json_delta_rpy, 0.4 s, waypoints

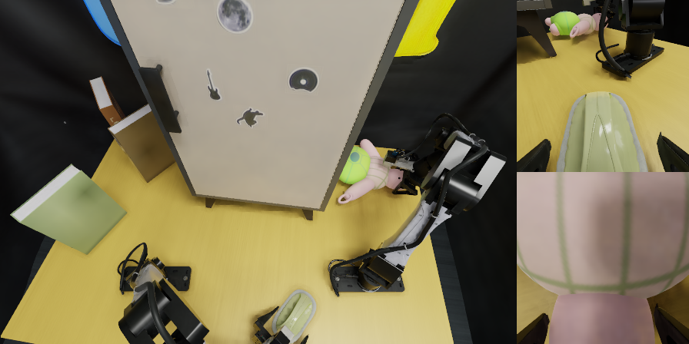R 319 -475 39, 13 36 -92, 92 -38 -2, 91. L -119 -75 38, 71 -67 -21, -69 -72 -2, 92. Camera -165 -6 834, 55 2 -84, 0 -100 -2

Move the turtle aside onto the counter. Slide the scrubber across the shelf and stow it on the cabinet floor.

{"right": {"position": {"x": 0.4, "y": 0.2, "z": 0.0}, "rotation": {"roll": 0.0, "pitch": -0.1, "yaw": 0.1}, "grip": 0.15}, "left": {"position": {"x": 0.4, "y": 0.2, "z": 0.9}, "rotation": {"roll": 0.0, "pitch": 0.1, "yaw": 0.1}, "grip": 0.12}}
